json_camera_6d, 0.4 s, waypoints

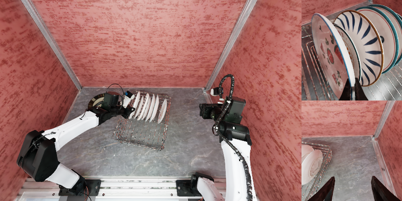R 290 27 630, 1 -33 94, 100 1 -1, 59. L -111 54 766, 60 0 80, 72 42 -54, 9. Camera 799, 1 -63 -77
{"right": {"position": [0.290, 0.027, 0.630], "rotation": [0.009, -0.944, -0.330, 1.000, 0.012, -0.005], "gripper": 0.059}, "left": {"position": [-0.111, 0.054, 0.766], "rotation": [0.339, -0.906, -0.252, 0.724, 0.423, -0.545], "gripper": 0.009}}

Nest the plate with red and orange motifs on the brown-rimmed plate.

{"right": {"position": [0.290, 0.027, 0.630], "rotation": [0.011, -0.946, -0.323, 1.000, 0.012, -0.002], "gripper": 0.060}, "left": {"position": [-0.113, 0.026, 0.741], "rotation": [0.269, -0.899, -0.344, 0.684, 0.430, -0.589], "gripper": 0.000}}
